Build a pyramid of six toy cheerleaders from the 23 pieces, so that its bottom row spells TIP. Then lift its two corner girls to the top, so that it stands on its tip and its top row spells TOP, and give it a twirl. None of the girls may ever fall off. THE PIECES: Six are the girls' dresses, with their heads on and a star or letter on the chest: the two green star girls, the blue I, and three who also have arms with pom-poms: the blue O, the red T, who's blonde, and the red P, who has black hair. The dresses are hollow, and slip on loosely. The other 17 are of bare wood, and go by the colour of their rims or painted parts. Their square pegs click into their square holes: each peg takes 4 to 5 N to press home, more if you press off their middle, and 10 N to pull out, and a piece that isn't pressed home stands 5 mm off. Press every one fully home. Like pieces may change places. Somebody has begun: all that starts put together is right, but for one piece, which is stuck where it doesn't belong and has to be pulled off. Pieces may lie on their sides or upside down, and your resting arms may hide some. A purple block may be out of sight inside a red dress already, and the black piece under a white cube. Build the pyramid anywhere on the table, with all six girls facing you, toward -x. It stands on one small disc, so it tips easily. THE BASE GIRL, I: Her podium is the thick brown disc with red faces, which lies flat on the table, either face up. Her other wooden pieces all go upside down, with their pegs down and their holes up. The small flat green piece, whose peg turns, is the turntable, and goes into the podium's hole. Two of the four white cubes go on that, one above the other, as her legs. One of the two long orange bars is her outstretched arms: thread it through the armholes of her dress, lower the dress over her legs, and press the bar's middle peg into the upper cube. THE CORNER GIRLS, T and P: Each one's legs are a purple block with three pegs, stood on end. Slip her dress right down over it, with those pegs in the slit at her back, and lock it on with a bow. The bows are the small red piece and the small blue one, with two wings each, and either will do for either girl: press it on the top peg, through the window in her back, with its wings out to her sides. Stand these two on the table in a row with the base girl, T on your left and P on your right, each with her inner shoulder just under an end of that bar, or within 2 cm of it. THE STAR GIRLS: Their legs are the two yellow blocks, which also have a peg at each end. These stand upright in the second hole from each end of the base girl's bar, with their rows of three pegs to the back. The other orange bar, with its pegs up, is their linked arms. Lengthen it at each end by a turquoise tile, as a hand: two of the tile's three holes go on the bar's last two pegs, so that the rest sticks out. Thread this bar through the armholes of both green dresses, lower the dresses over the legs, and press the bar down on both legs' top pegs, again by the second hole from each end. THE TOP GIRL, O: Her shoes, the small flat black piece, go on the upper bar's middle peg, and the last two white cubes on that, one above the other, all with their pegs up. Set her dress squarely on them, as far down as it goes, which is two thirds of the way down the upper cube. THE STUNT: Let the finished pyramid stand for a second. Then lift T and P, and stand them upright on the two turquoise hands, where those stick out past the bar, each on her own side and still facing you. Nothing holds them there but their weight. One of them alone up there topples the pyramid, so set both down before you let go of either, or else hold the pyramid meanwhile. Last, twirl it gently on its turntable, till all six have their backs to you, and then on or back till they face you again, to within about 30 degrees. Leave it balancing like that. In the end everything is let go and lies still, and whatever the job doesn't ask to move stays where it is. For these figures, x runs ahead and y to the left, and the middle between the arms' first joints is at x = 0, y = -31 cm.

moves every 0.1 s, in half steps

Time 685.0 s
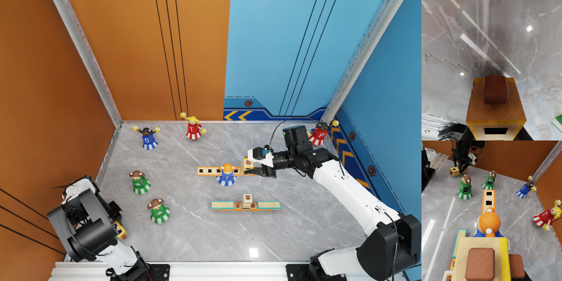C550 R528656355414548516502471596043 L411715320519597483566501576032

L500500500500500500469
L500500500500500500469
L500500500500500500469
R500488514482498498490 L507480493496500495490
R502478527465496499490 L513460487493500493490
R499474557462496500490 L513450487494500494490
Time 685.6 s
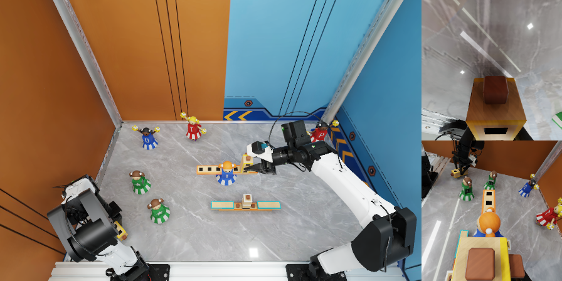C550 R528654359414549512501479598043 L412713319520596481566501576032

R503482570464496501490 L510446492
R503494570464496501490 L506446494
R502500549471496501490 L505454496501500503490
R503514547479496503490 L519446486501504506490
R505526548485498502490 L532438473501508510490
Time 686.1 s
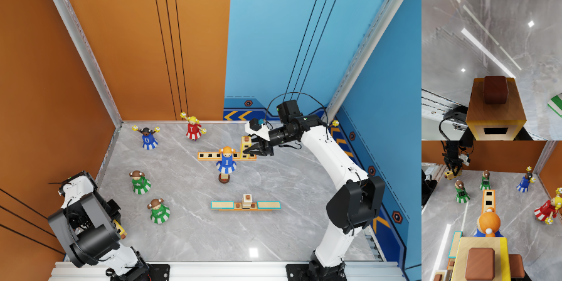C550 R528652373414551505502493600043 L413708318521596480566502575032

R502520542491498504490 L529444473501508510490
R502524530493498503490 L537448457500510512490
R500520512 L547454442498510511490
R499516509 L551454435497512512490
R498514506 L551452438506516520490
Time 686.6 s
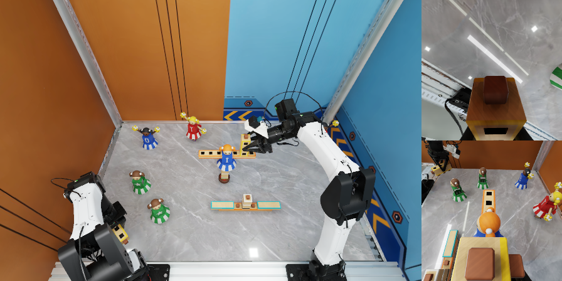C550 R529656379414551504503496600043 L421697311508598483572506569032

R498516506 L548456440510518525490
R498514506 L538464463518520531490
R500514504 L523470486522520533490
R500514504496498502490 L515480507521522535490
R498514503493498503490 L508488517521524535490
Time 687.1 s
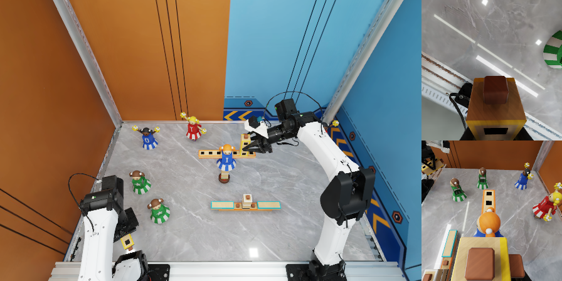C550 R529656379414551504503496600043 L428691308487599499584511554032

R500514504493498503490 L508490529523524534490
R500514504494498501490 L506490539531524534490
R500514504494498501490 L508486550537524531490
R500514504 L509484556541522529490
R500512504 L513478558546520525490
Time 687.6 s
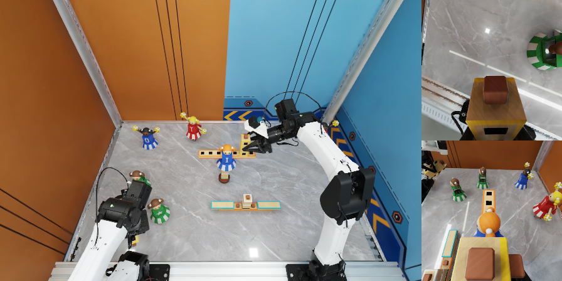C550 R529656379414551504503496600043 L433691313472594518592520534032

R498512503 L519474560548518521490
R498512503 L524470556551518516490
R500512504 L529466554552518514490
R500512504 L533460549556518509490
R500512504 L538456545556516505490
